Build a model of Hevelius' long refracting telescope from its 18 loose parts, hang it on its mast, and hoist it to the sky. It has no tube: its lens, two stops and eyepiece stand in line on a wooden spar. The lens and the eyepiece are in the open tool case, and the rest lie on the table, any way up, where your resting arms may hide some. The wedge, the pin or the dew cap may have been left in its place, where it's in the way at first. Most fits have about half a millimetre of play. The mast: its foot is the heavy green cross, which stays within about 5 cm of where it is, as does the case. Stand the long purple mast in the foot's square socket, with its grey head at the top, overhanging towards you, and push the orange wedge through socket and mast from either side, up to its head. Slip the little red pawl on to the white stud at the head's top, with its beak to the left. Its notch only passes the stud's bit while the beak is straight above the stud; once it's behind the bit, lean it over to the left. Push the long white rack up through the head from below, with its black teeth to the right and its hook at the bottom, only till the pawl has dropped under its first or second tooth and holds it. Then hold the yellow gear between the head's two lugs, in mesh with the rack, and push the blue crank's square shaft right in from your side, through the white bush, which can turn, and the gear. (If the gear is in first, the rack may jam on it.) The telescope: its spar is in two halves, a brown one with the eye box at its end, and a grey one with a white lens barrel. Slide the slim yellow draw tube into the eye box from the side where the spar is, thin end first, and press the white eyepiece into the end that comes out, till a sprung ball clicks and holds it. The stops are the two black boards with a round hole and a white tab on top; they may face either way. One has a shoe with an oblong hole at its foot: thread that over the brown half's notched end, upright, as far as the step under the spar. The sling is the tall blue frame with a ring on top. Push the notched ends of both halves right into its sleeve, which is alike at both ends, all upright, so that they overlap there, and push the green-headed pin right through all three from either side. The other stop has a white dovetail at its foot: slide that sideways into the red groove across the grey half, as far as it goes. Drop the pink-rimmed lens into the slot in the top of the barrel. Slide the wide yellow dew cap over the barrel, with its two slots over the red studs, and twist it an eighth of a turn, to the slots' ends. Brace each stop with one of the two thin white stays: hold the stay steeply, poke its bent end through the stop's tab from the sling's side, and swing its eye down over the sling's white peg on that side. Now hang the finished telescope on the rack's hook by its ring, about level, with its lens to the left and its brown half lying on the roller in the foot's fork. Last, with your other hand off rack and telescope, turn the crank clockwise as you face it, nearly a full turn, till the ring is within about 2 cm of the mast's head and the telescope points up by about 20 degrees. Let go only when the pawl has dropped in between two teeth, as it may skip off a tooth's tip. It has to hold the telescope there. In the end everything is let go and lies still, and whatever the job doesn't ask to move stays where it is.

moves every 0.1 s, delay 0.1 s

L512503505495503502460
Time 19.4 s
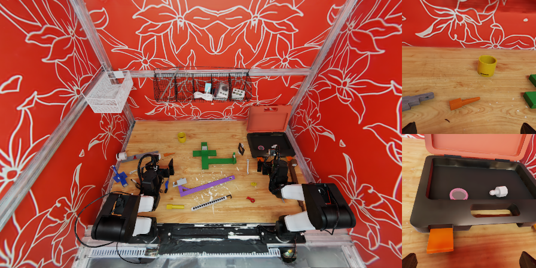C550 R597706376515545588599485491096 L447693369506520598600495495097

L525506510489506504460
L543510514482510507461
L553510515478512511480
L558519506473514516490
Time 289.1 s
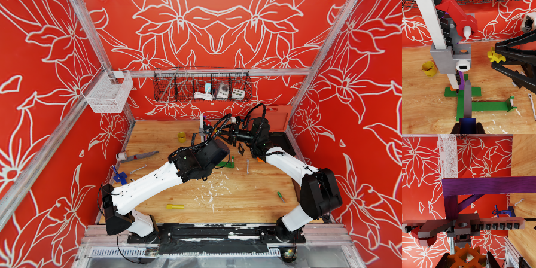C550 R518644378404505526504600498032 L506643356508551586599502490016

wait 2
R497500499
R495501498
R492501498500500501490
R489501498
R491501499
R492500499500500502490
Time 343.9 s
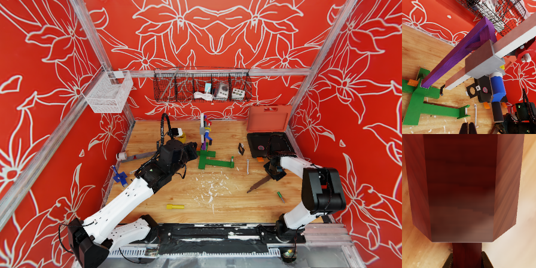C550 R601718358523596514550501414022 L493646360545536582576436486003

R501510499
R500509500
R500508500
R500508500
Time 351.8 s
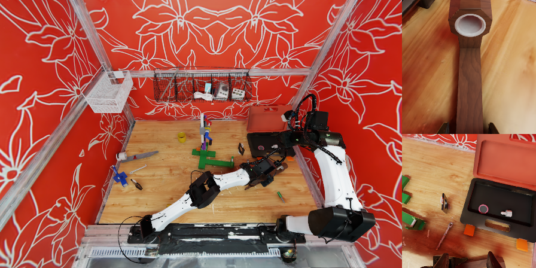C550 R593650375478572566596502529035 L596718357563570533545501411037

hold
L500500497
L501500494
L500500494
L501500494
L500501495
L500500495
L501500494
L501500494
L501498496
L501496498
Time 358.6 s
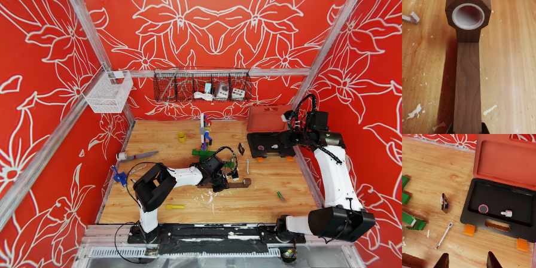C550 R593650375478572566596502529035 L534714339563577503507498400022

L500495501504504493490
L501498502503503494490
L500501501503503494490
L500501501503503495490
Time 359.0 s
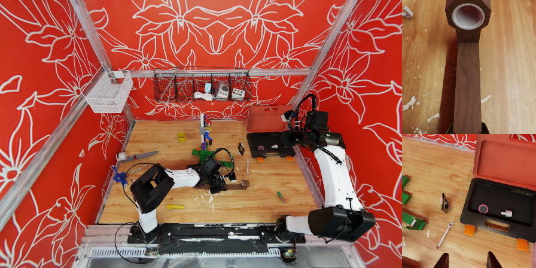C550 R593650375478572566596502529035 L532715338565576502505499400022

L501501501503503495490
L501500502503503495490
L502499502502502495490
L502498503502502495490
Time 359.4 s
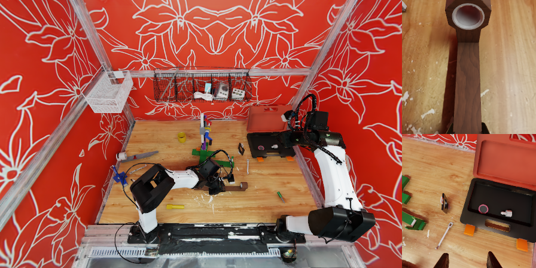C550 R593650375478572566596502529035 L531717337565576502504499400022

L504496503502502495490
L504496503502502496490
L504496503502502496490
L504496503502502496490
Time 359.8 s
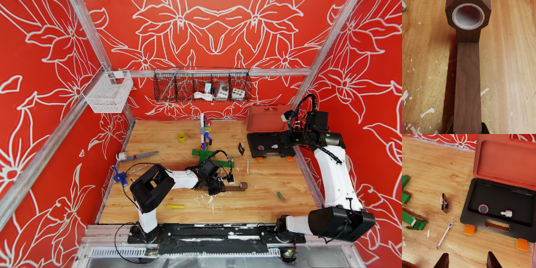C550 R593650375478572566596502529035 L531717337566575502503500400022

L503497503502501497490
L502498502
hold
hold
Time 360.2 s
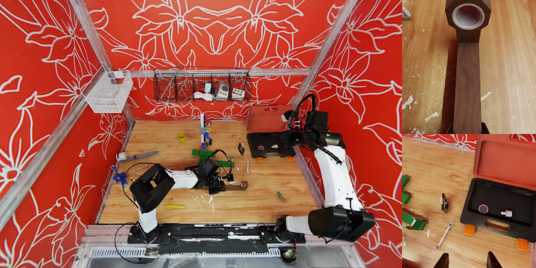C550 R593650375478572566596502529035 L532716338568573503502501400022

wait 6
L500503500
L500505499
L500507499499500500490
L501508499
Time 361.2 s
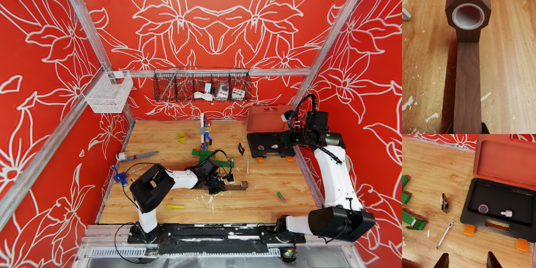C550 R593650375478572566596502529035 L532716338568573503502502400022

L503509498
L504510497
L503510496
L502511496
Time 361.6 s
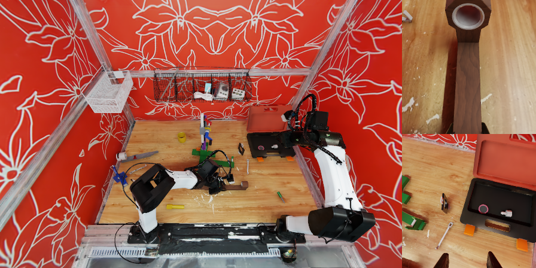C550 R593650375478572566596502529035 L532716338569572503502503400022

L501510497
L501510497
L501510497
L501510497497501501490
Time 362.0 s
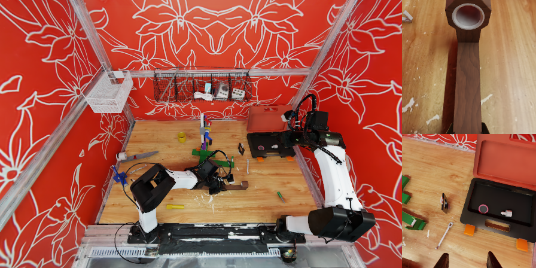C550 R593650375478572566596502529035 L532716338570572504502503400022

L500508497
L501504498
hold
hold
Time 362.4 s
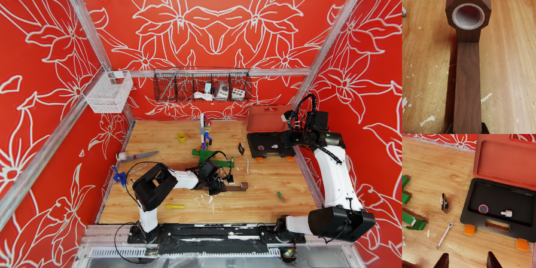C550 R593650375478572566596502529035 L532718338569572502502501400022

hold
L500501500
hold
hold
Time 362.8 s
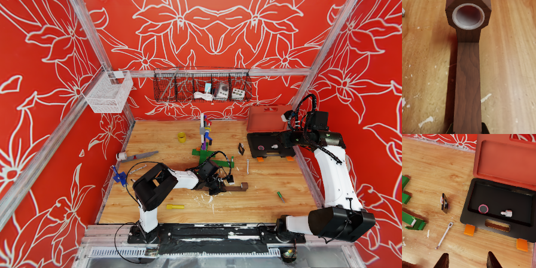C550 R593650375478572566596502529035 L532718337569572501501500400022

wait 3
L500501500500499501514
L500501500500500501513
L499501500500499501511
hold
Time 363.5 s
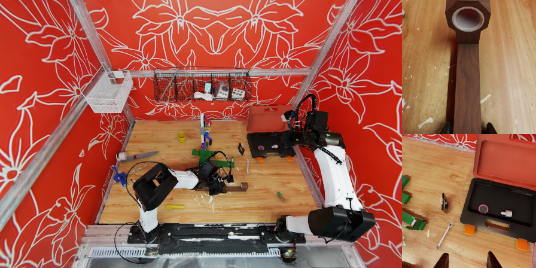C550 R593650375478572566596502529035 L533718337570572501501500400034

L499502501
L499502500
L491495502
L484488504
L476482505501499502500
L472475506502499502500
L465475508502499505500
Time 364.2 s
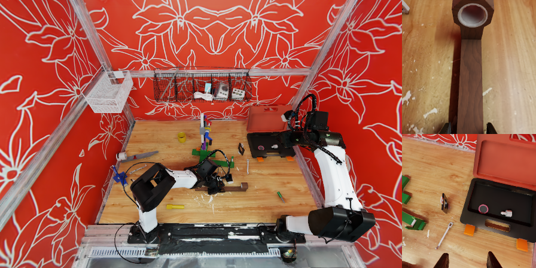C550 R593650375478572566596502529035 L529714339569572503504501400034

L458480508501500508500
L465489505500501508500
L463489504500501508500
L460489503500502509500
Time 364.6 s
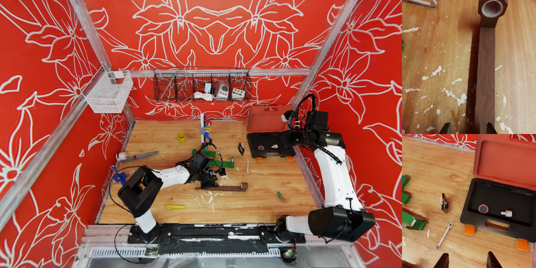C550 R593650375478572566596502529035 L519710343565576505506502400034

L453486505500501510500
L451484504500501510500
L449486500500502510500
L448489495499502511500
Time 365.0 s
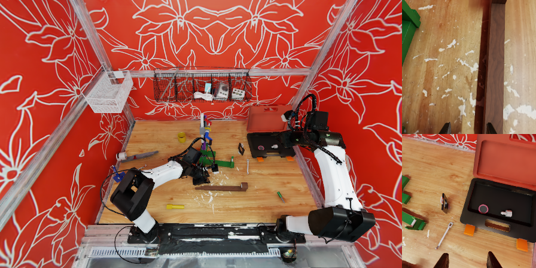C550 R593650375478572566596502529035 L506706347559581506508502400034

L461493493498503509500
L461493490498503509500
L458493489497503509500
L449492488497502510500
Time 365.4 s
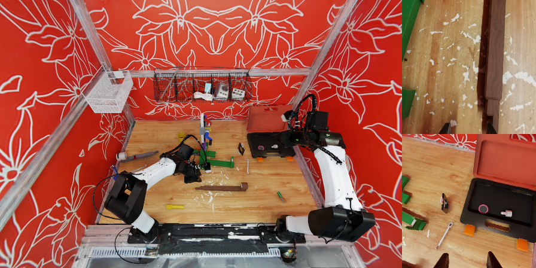C550 R593650375478572566596502529035 L495704346553585504507500400034

L461492489498503508500
L462493484496504507500
L460494479495505507500
L452493477494503508500
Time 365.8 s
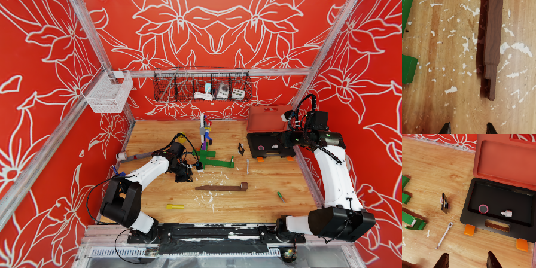C550 R593650375478572566596502529035 L484703345548588502507498400034

L464493480495503506500
L466494474494505505500
L464496470493505505500
L457496466491505505500
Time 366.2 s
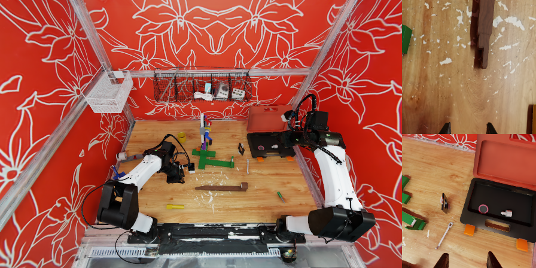C550 R593650375478572566596502529035 L473701342544590499507495400034

L468496469493505504500
L471499462491506503500
L470501456489506501500
L465503452487505501500
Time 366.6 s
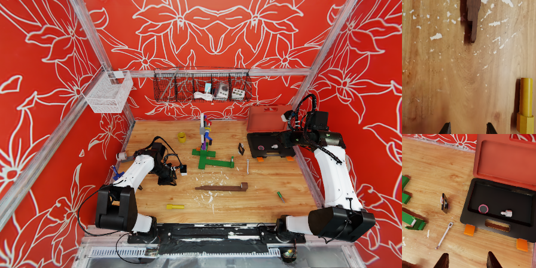C550 R593650375478572566596502529035 L464700338543590496506492400034

L475503457488505501500
L483505456489506499500
L487505456489506498500
L487506456489505497500
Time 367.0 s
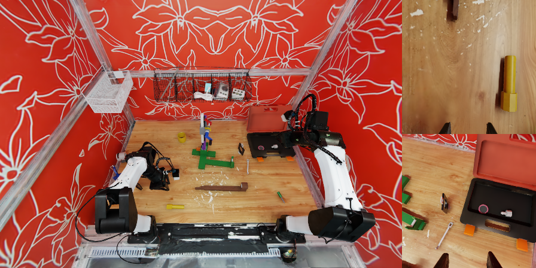C550 R593650375478572566596502529035 L456702331543590490505486401034

L489504460489505497500
L493502465491505498500
L497503468492504498500
L500505469492503498500
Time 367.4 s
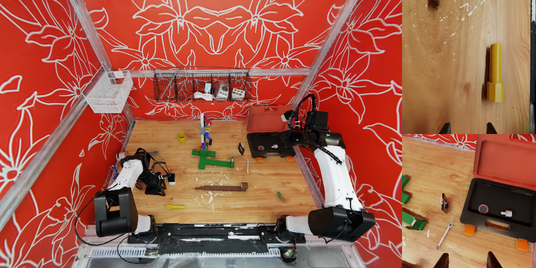C550 R593650375478572566596502529035 L454703326544589486502483401034

L501506470492502498500
L501506473492502498500
L501506475493502499500
L501506477494502499500
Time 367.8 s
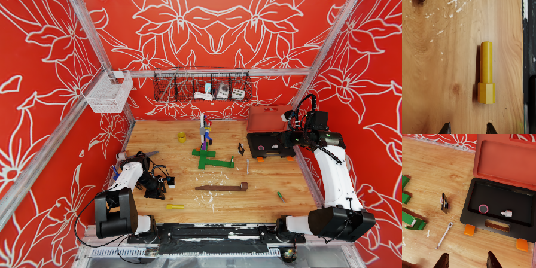C550 R593650375478572566596502529035 L454705322545588483501480402034

L501505479494501499500
L500502481495501499500
L500500483495501499500
L500500483495501499500
